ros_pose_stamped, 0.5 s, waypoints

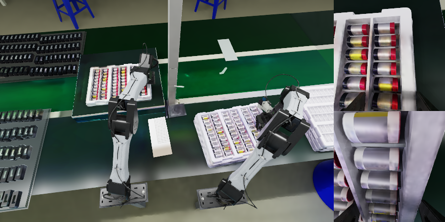R 318 -461 69, -9 6 -99, 20 -98 -8, 80. L 589 163 101, 57 16 -81, 13 -99 -11, 67. Camera -85 22 897, 51 1 -86, 1 -100 0
right_pose: {position: {x: 0.3175, y: -0.4607, z: 0.0690}, orientation: {x: -0.993, y: -0.104, z: 0.040, w: 0.037}}
right_gripper: {position: 0.0799}
left_pose: {position: {x: 0.5889, y: 0.1634, z: 0.1013}, orientation: {x: -0.950, y: -0.047, z: -0.301, w: 0.072}}
left_gripper: {position: 0.0666}

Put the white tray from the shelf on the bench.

right_pose: {position: {x: 0.3238, y: -0.4555, z: 0.1262}, orientation: {x: -0.993, y: -0.106, z: 0.016, w: 0.046}}
right_gripper: {position: 0.0809}
left_pose: {position: {x: 0.5945, y: 0.1680, z: 0.1289}, orientation: {x: -0.941, y: -0.042, z: -0.324, w: 0.093}}
left_gripper: {position: 0.0253}
